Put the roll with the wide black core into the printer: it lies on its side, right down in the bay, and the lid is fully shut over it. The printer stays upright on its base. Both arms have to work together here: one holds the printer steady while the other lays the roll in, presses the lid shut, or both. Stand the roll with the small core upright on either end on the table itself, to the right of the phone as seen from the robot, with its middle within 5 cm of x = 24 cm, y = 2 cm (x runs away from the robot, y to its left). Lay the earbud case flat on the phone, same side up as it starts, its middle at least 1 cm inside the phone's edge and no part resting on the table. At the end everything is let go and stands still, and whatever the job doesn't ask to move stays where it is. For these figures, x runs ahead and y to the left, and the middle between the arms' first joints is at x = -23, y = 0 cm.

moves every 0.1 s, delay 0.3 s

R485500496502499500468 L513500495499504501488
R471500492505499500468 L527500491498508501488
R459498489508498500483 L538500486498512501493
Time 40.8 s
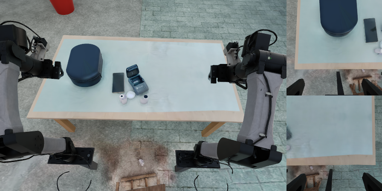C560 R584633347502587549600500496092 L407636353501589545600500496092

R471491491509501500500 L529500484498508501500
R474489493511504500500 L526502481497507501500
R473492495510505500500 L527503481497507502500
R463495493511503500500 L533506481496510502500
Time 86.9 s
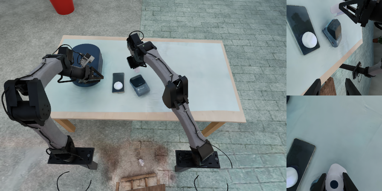C560 R494693407484591539590497543027 L450672372581557514559422479040

R489477504507498507500
R490480500506498507500
R490484499505499506500
R490485498505499506500
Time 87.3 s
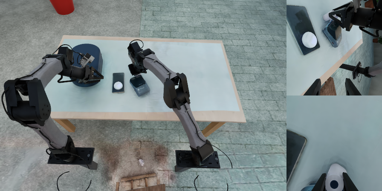C560 R494699406484590539590497543027 L450672372581557514559422479040

R490488497504499505500
R490490497503499505500
R490491497502499504500
R490493497502499504500
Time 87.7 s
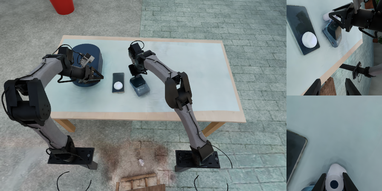C560 R494699406482589542590498543027 L450672372581557514559422479040

R490496496502499504500
R490498496501499504500
R490500496501499503500
R490500496500499503500
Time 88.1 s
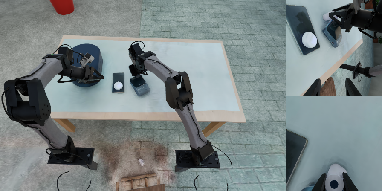C560 R494699406482588543590498543027 L450672372581557514559422479040

R490500496500499503500
R490500495
R490500495
R490500495
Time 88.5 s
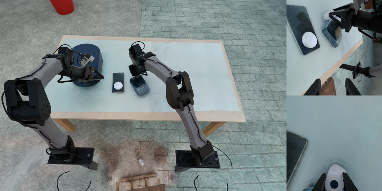C560 R494699406481588544590498543027 L450672372581557514559422479040

R491500495
R491500494
R491500494
R491500494
R496500497499499501500
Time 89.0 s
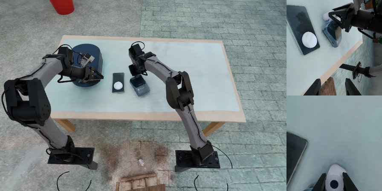C560 R494699407481587545590498543027 L450672372581557514559422479040

R499499500499500500500
R500499500499500500522
R500499500499500500522
R500499500499500500513
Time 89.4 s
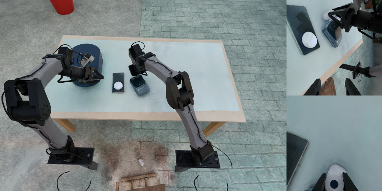C560 R493699407480587545590498543027 L450672372581557514559422479040

hold
hold
hold
R500488500
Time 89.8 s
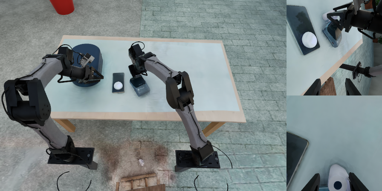C560 R493699407480587544590499543048 L450672372581557514559422479040

R500479500
R502471499
R504470496500500500500
R517471485502500501500
R529468475505500503500
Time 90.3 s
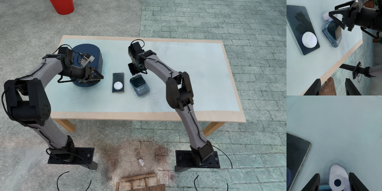C560 R492691408479586546590499543048 L450672372581557514559422479040

R541452469511499507500
R541426479522499513500
R528429500524499513500
R514446514520500510500
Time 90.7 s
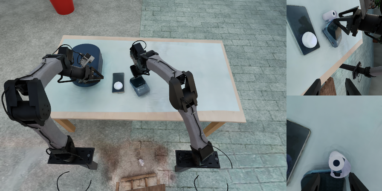C560 R500693395482590539590499544048 L450672372581557514559422479040

R501469518514499506500
R501488511508499503500
R502490507506499502500
R503491506505499502500
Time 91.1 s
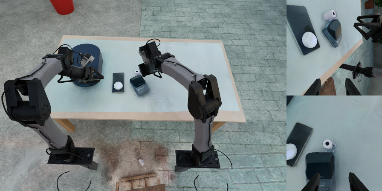C560 R506678394473581553590501544048 L450672372581557514559422479040

R503491505504500501500
R503489505504500502500
R503490503503501501500
R503491501
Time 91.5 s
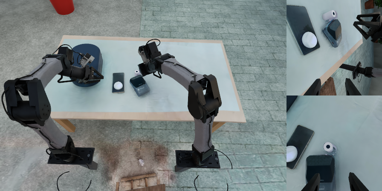C560 R506678395472580554589501545048 L450672372581557514559422479040

R501491500
R501494500
R501498500
hold
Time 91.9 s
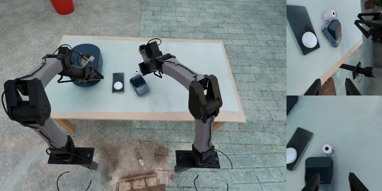C560 R506676396472578556589500545048 L450672372581557514559422479040

hold
hold
hold
hold
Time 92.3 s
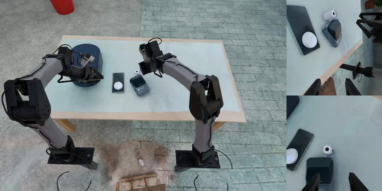C560 R506675396471578556589501545048 L450672372581557514559422479040

hold
hold
hold
hold
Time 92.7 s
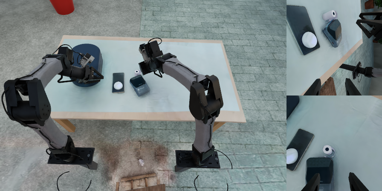C560 R506675396471578556589501545048 L450672372581557514559422479040

hold
hold
hold
hold
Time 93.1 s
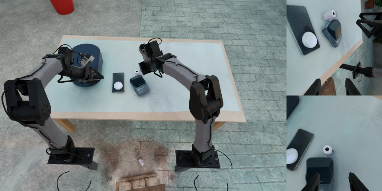C560 R506675396471578556589501545048 L450672372581557514559422479040

done
